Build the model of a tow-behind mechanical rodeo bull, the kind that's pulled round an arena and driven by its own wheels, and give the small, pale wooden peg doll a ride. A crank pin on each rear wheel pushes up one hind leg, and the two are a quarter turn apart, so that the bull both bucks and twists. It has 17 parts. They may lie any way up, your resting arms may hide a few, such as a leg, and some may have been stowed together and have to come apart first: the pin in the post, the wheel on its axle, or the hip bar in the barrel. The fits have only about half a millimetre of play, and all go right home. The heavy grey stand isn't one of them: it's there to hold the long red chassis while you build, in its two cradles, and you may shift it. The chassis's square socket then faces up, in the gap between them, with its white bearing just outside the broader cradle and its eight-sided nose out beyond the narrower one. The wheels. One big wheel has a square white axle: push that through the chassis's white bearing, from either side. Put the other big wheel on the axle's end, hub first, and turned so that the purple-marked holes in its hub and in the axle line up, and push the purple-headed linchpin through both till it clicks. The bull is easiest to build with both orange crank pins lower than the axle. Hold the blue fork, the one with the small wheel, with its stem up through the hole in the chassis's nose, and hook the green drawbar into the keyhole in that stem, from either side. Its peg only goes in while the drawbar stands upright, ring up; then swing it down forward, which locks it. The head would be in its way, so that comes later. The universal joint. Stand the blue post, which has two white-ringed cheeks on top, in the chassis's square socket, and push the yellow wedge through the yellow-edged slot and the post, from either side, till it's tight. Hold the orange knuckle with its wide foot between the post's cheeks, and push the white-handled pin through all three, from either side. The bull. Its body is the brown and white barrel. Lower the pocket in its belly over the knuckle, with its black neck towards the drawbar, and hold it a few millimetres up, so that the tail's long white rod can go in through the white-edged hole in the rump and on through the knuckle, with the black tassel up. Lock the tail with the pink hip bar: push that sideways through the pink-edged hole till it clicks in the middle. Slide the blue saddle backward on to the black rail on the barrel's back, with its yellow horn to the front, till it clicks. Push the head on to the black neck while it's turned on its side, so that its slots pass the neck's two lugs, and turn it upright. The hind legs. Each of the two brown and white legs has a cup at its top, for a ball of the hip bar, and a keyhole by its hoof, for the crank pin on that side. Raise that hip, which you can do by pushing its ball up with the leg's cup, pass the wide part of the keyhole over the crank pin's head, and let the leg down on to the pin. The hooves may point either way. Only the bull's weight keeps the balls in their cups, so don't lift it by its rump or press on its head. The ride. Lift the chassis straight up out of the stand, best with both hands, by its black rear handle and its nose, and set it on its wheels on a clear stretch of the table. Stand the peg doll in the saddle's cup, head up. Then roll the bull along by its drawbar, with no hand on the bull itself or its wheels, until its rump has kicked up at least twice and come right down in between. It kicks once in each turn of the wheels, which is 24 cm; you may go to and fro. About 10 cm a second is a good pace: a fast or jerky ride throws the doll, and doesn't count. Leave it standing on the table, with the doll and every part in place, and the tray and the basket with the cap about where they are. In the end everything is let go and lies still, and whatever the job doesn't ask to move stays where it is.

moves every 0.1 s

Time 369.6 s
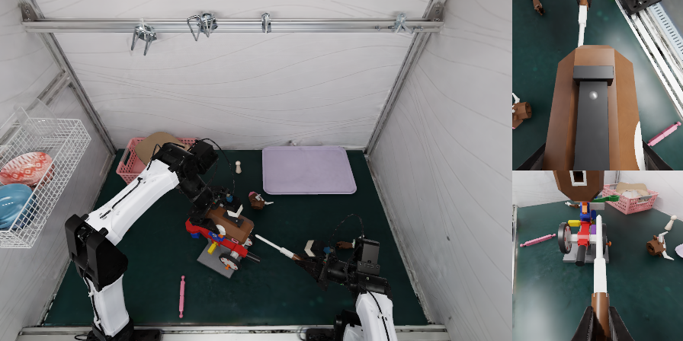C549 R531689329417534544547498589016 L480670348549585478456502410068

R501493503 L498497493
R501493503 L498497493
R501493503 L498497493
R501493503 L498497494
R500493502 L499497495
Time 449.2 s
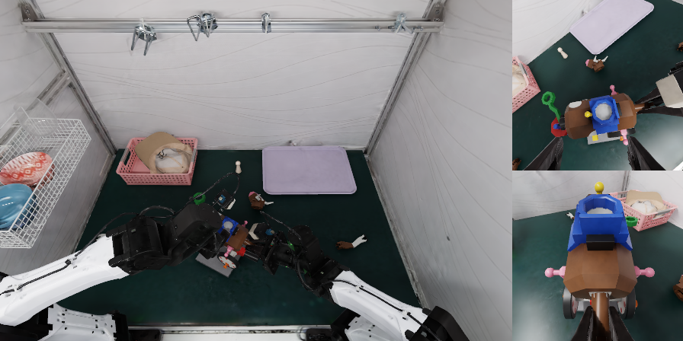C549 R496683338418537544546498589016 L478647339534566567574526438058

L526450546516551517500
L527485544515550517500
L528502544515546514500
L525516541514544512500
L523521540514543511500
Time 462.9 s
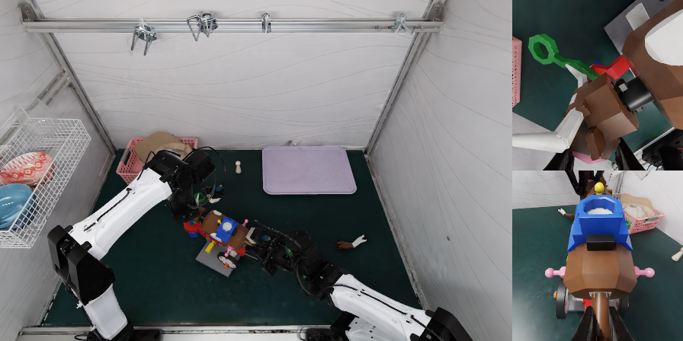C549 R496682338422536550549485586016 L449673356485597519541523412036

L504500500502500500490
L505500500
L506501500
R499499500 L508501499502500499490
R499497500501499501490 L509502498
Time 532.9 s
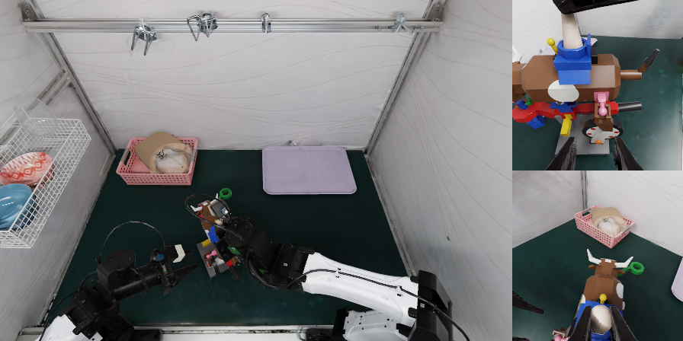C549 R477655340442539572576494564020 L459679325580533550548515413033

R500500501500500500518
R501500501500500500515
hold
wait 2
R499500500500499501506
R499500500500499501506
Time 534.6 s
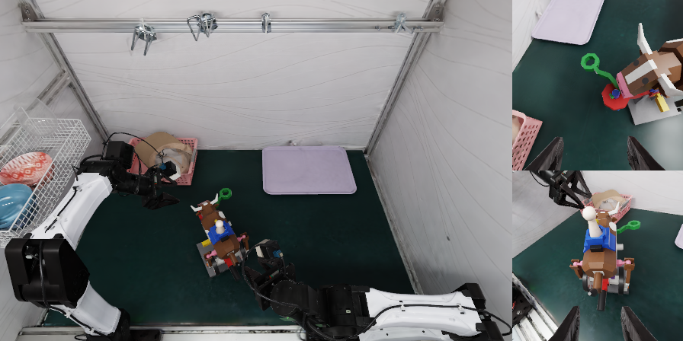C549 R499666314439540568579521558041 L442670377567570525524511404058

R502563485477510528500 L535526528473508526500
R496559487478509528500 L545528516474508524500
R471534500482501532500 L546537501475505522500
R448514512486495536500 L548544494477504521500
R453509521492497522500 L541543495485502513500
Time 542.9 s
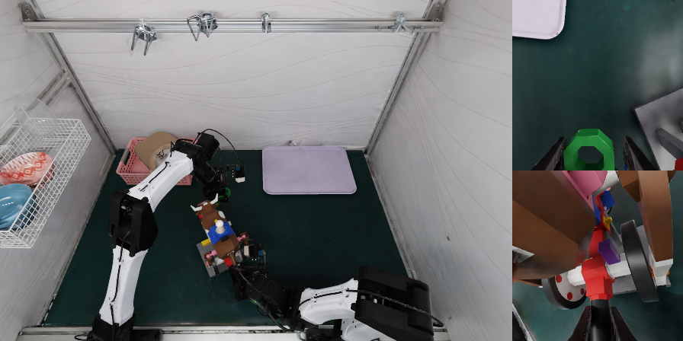C549 R484702328437542565576551540019 L476695390544590503508499400050

R500503497 L500499500500500500460
R500503497 L499501500500500501462
R500503497 L498502500500500501461
R500503498 L498502500500500501461
R500503497 L498502499
R500503497 L498502499
R500503498 L493502506500493501490
R500503498 L489502513501486501490
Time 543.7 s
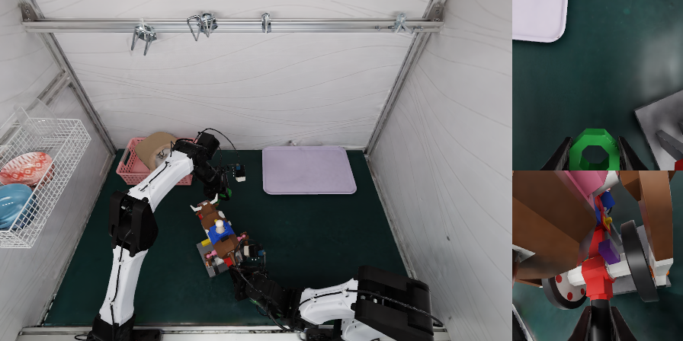C549 R484702328437542565576551541019 L477695390545589503510499400039

R500503498 L485501518501477500490
R500503498 L481499521502471500490
R500503498 L479499521503469500490
R500503497 L477498520503469501490
R500503498 L475498518503469501490
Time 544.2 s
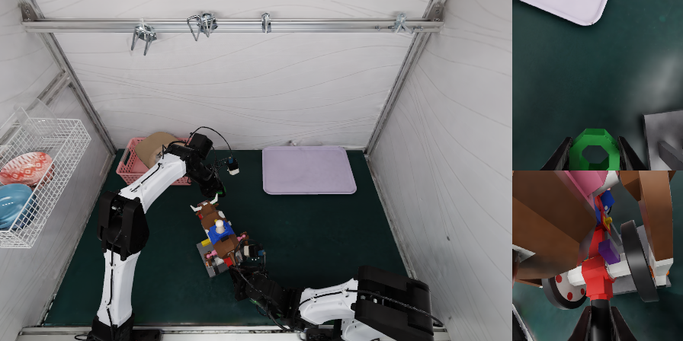C549 R484702328437542565576551540019 L471695394543589516539497408039

R500503498 L474498517503469502490
R500503498 L473498514503469501490
R500503497 L474497512503469501490
R500503498 L473497509502469501490
R500503498 L473497507502469501490
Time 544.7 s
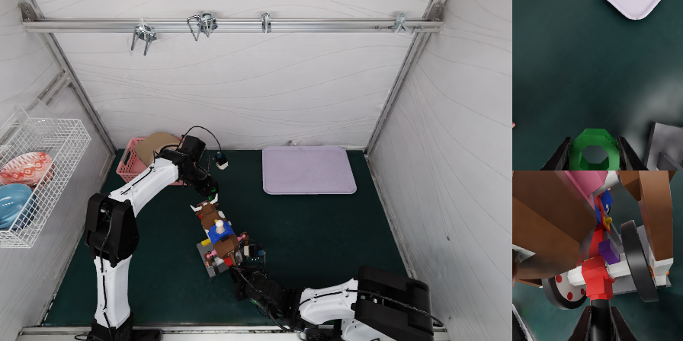C549 R484702328437542565576551540019 L463695397534589529568497426039

R500503498 L473497505502469500490
R500503498 L472497503502469500490
R500503497 L472497501502469500490
R500503497 L473497499502469500490
R500503498 L474497497502470501490
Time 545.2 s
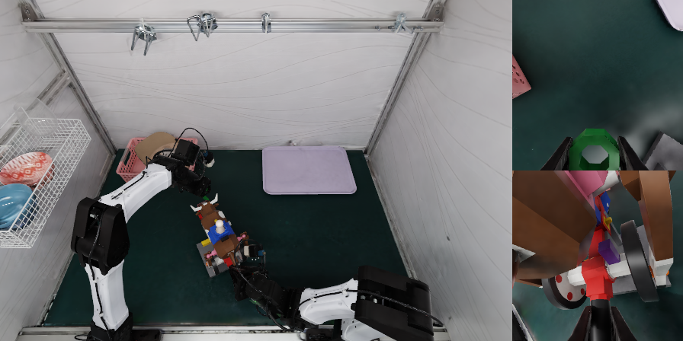C549 R484702328437542565576551540019 L455695396523589538588497453039

R500503498 L475497495502471501490
R500503498 L480498495501477501490
R500503498 L484498494501483501490
R500503497 L490498495501491501490
R500503497 L494498495501496501490
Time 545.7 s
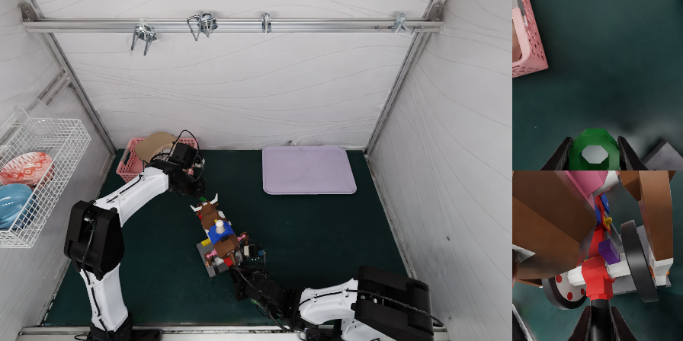C549 R484702328437542565576551540019 L450695395515590541596497472039

R503500499499500497490 L495495493500498502490
R506497501500502496490 L494491491499499502490
R505493501499501496490 L494487491
R505489500499501496490 L494482492
R506483500499501496490 L496473492499499502490
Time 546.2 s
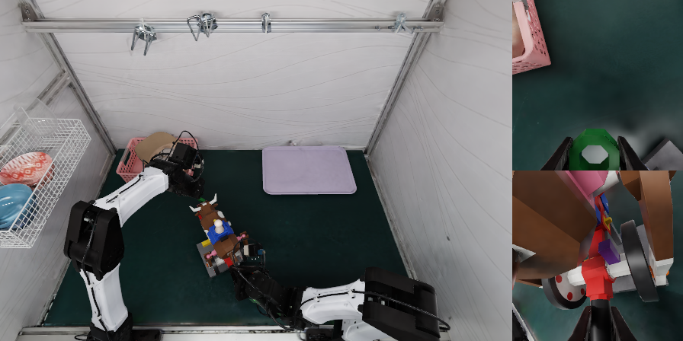C549 R485701327438544564577549541019 L449695394512591540596499473039

R506478500499502496490 L497465492
R506470502499503498490 L498457494
R506463504500505499490 L499452495501499499490
R504460505501505502490 L501450499503500498490
R502459506502505504490 L504451501505500497490
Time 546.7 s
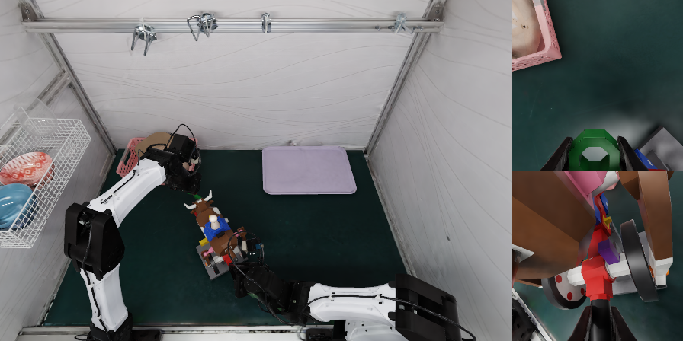C549 R485692326437548562577547542019 L447686392508593536596502474039

R501466506502506505490 L506461505507500496490
R499470507503505507490 L507470508508500495490
R500475507503506507490 L507474509508500494490
R500476507503506507490 L507474509508500494490
R500475507503506507490 L508474509508500494490
R500476507503506507490 L509474509508500494490
R500476507503506507490 L509474509508500494490
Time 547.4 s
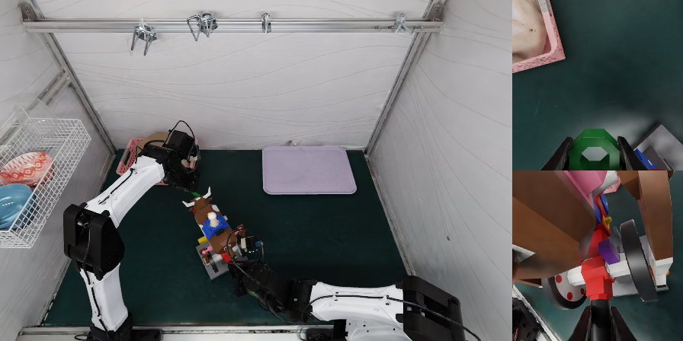C549 R484690326437548562577547542019 L446684392507593537596503473039

R500475507503506507490 L509474509508500494490
R500477507503505507490 L508476509508500494490
R500480506503504506490 L506481507506499495490
R499484505503503506490 L503486505505499497490
R498485505502503505490 L502487504505499498490
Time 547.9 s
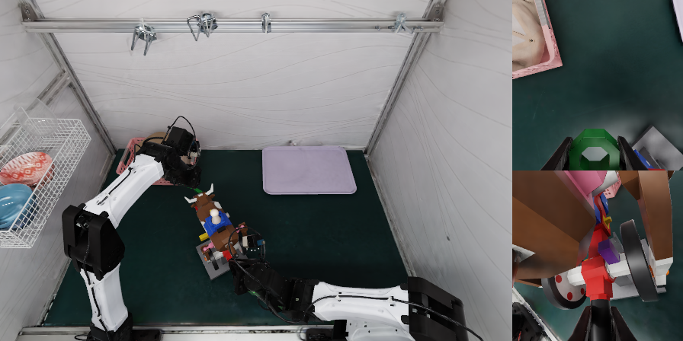C549 R485687327438546564578548541019 L449680393511591539596500473039

R498486504502502505490 L500489503504499498490
R497487503502502505490 L499491502503499499490
R497489503502501505490 L499494501
R497491503501501504490 L499498501
R498493503501501503490
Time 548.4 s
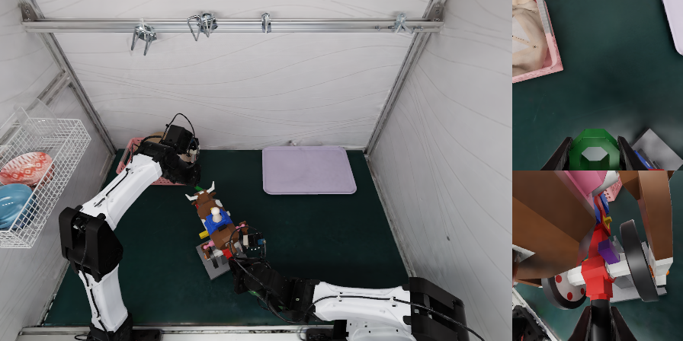C549 R485686327438545565577549540019 L449678394513590542596499473039

R498493502501501503490
R497493502501500503490
R498493502501501503490
R498494502
R497494501
R498494502
R498495502
R498495501 L499502500
R498495501
R498495501
R499495502 L499502500
R499495502 L499502500
R498495502 L499502500
R498496501 L499503499
R498496501 L499503499
R499496501 L499503499
R499496501 L499503499
R499496501 L500503499
R499496501 L500503499
R499496501 L500503499
R505500500499495499490 L504503500500498500490
R511504498498491496490 L508502501500495500490
R521504498498486497490 L514503501500492501490
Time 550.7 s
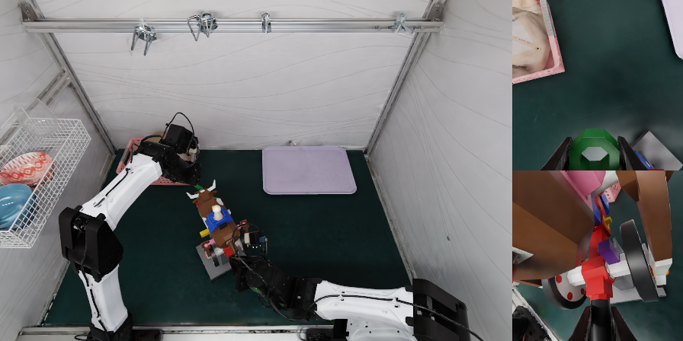C549 R485685328438545564577550540019 L449677394512589543597499475039

R530505497499484497490 L519504501499490501490
R537509494499481498490 L525507501498489501490
R539515490497479498490 L527514501495488501490
R535517490496480499490 L524519500494490501490
R528516489496482499490 L521521498494491502490
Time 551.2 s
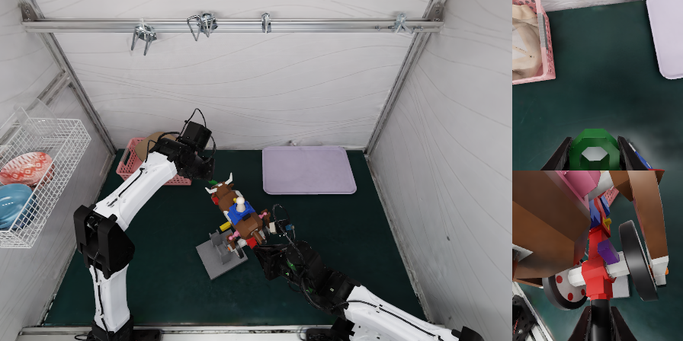C549 R504682334433543560573548548019 L461673396509587549599498485039

R520516488496482500490 L515520496494492503490
R517516488496482501490 L514520496494493503490
R516519488496482502490 L515522498495493503490
R515521487497482502490 L516525498495493502490
R515525485497482502490 L517529497495494503490
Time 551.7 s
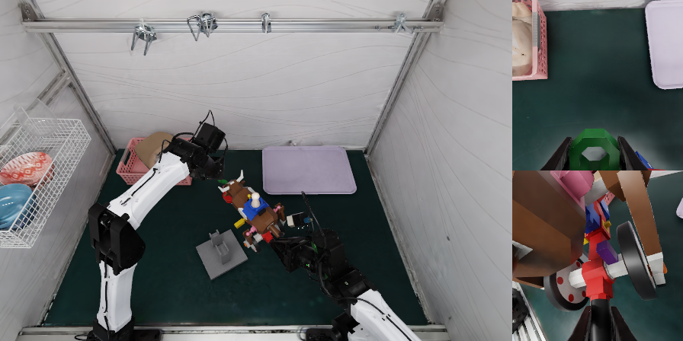C549 R514682339430541558571547553019 L467674397506586551600497492039

R515527485497481503490 L518531496495494502490
R515529484497481503490 L519531496495494503490
R515529485496480503490 L518533496495494503490
R515529484496481504490 L517534494494494504490
R515530483495482505490 L516535491493495505490
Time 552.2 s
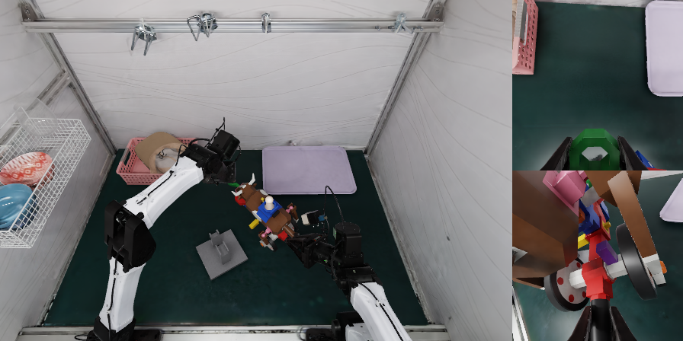C549 R526688343427541555569542559019 L474680398504586552600496500039

R513528482494484506490 L515531491493496505490
R512526482492485507490 L514528490493496505490
R509523481490486507490 L511525489494497505490
R507522479488488509490 L510523488494497505490
R505522474485489511490 L511523487493498505490
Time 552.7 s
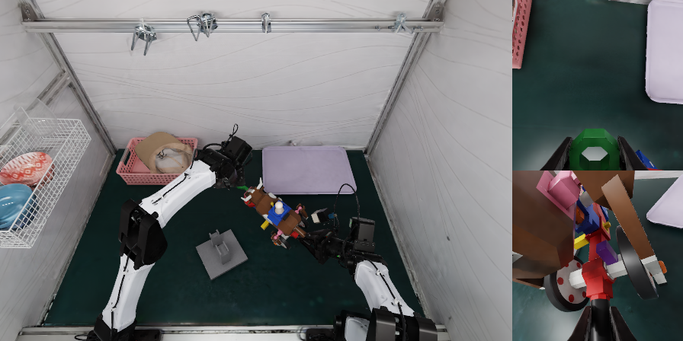C549 R537694348426543552566534567019 L480686399500585552600496507039

R505524471483490512490 L512524486493498505490
R504524470482490512490 L511525485492498505490
R502524468482491513490 L510525483492498506490
R501524468483491513490 L511524484492499506490
R500524467483492513490 L511523483493499506490
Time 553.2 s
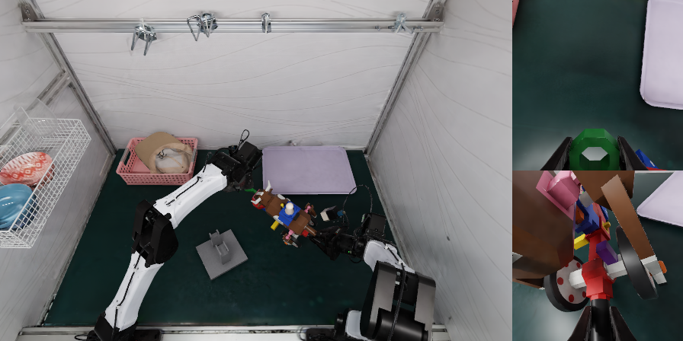C549 R547699352424545548563531571019 L487692399498585552599495513039

R499528468483493513490 L511525485494499505490
R497530467483494514490 L512526488495500504490
R494530469482497514490 L510526489496503503490
R490529471482499514490 L509525490496505503490
R485524468482500514490 L504521489495505503490
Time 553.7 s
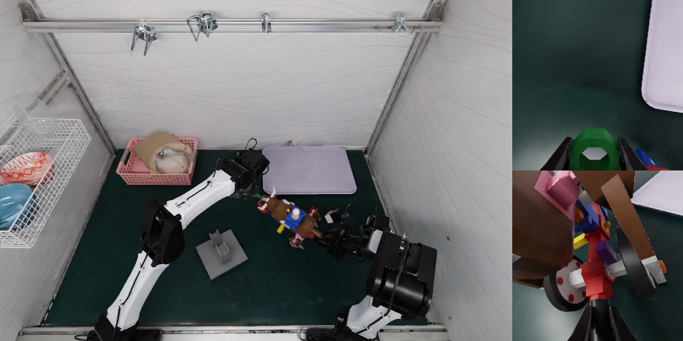C549 R552707355423546545561529574019 L490699399496585552599495516039

R483521465481500516490 L501517486494505504490
R481519462480500516490 L500517484494505505490
R480520459479500517490 L498518482493505506490
R480519457478500517490 L498516481492505506490
R479518457478500518490 L498513481492505506490
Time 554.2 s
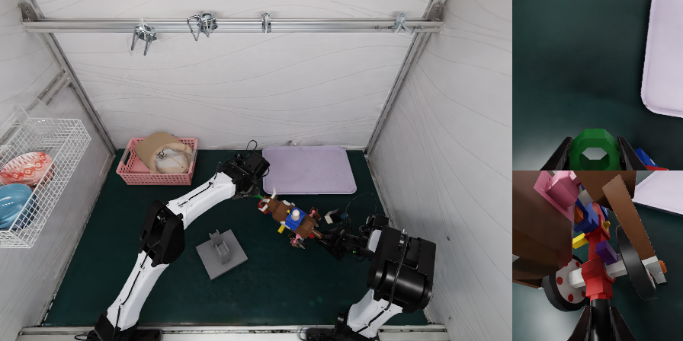C549 R553710356424546546561527574019 L491702400497584554598493516039

R478517456477500518490 L496514479491505507490
R478517455476500519490 L495514478491505507490
R478516455477500519490 L495515478491505507490
R478516455477500518490 L495515478490505507490
R477516455477500518490 L495515478490505507490
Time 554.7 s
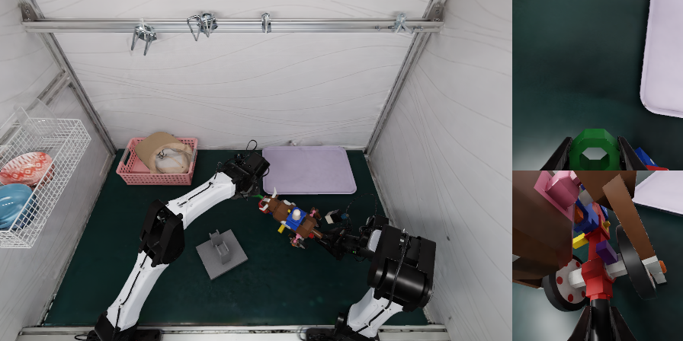C549 R553710356424546546561528574019 L491702400497584554598493516039

R477516455477500518490 L495515478490505507490
R477516455477500518490 L495515478491505508490
R477515455477500517490 L495515480491505507490
R477514456476499515490 L494517480491505508490
R477514456474499514490 L493519481491505508490
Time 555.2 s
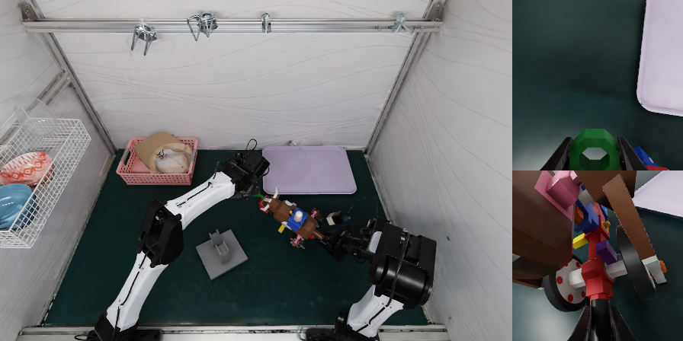C549 R553710356423542547560527575019 L492700400498584554599492515039

R477514456474500514490 L493519482491504508490
R477514456473500515490 L494519483491504508490
R477514457473500515490 L494519484491504507490
R477514456472500515490 L494518484491503507490
R477514456472500515490 L494519484491503507490
R477514456472500515490 L494518484491503507490
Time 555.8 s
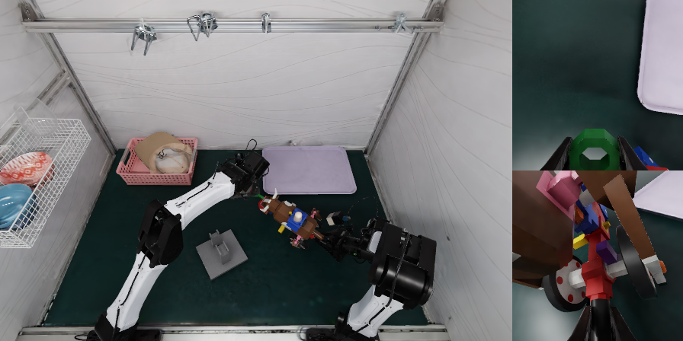C549 R553710356422542547560526576019 L492700400498584554599493515039

R477514457472500515490 L494518484491503507490
R477514457472500515490 L495518485492503507490
R478514458473501514490 L495517485492503506490
R478514458473501514490 L496517486493503506490
R478514458473501514490 L496517486493503506490
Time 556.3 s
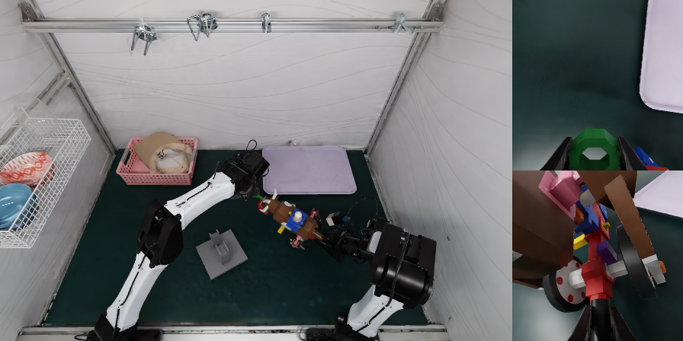C549 R553710356422542547560527576019 L491700399498584554599494514039

R478514458473500514490 L496517486493503506490
R478514458473500514490 L496517486493503506490
R479514458473501514490 L496516486493503506490
R479514458473501514490 L496516487493503506490
R479514458473501514490 L496516487493503505490
R479514458473501514490 L496516487493502505490
R479514458473501514490 L496516487493502505490
R479514458473501514490 L496516487493502505490
R479514458473501514490 L496516487493502505490
R479514458473501514490 L496516487493502505490
R479514458473501514490 L497516487493502505490
R479514459473501514490 L497515487493502505490
R479514459473501514490 L497515487493502505490
R500500500500500500490 L500500500500500500490
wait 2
R499501498
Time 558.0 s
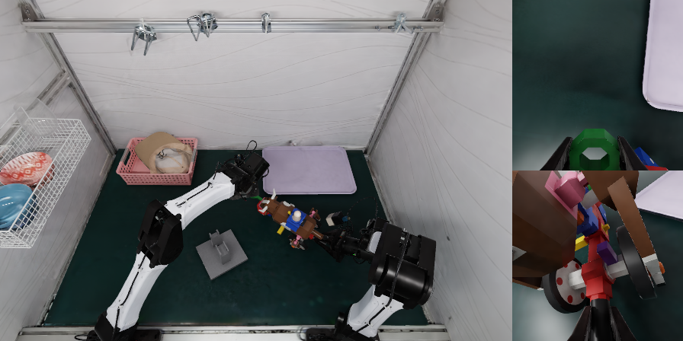C549 R552710356422541547559526576019 L490701399496585553599496514039

R500501498
R500501498
R499501496496500503490
R498501495494499504490
R498502496492498505490
R498502496491498506490 L502499500
R498503496489498507490 L503499500
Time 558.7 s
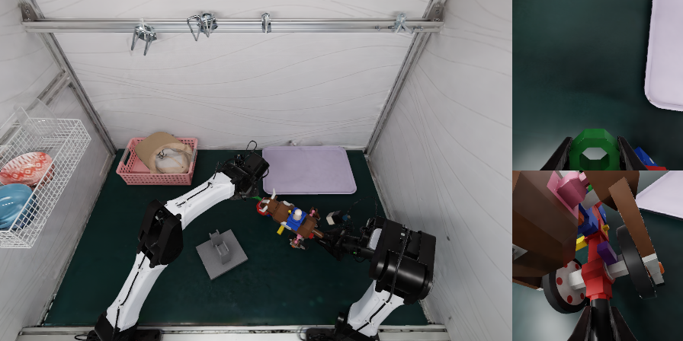C549 R553710357420540544557529577019 L490701399496585553599496514039

R499503495488498507490 L503499501
R499503496487498508490 L503499501
R499503495486499508490 L504499501
R499503495486499508490 L505499501
R499503496485499508490 L505498501
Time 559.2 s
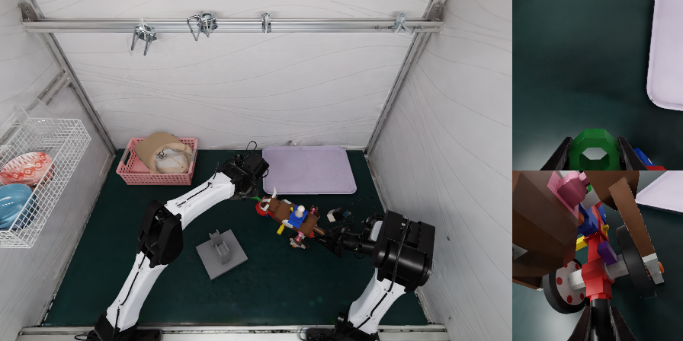C549 R553711358416539539552535577019 L489701399495585553599498514039

R499503496484500509490 L505498501
R500503496484500508490 L506498501501500497490
R500503495484500508490 L507497501501500497490
R500504495484501508490 L507497501501500496490
R501504495485501507490 L508496502501500496490
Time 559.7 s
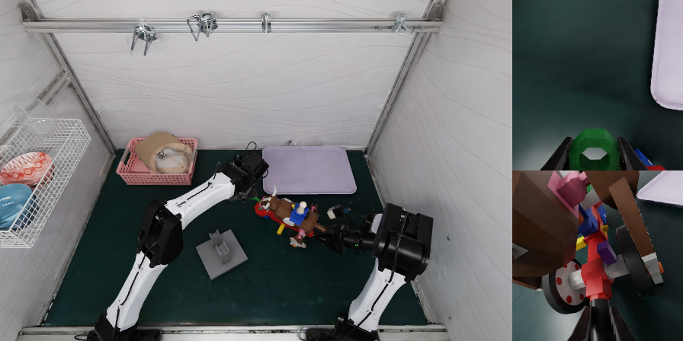C549 R553712360414538533548542577019 L489702398493585552599499514039

R501504495484502507490 L508496502501501496490
R502504496486503507490 L509496502501501495490
R502505496486504506490 L509496502501501495490
R501504496487504506490 L509496502501501496490
R501504495487504506490 L509496502501501496490
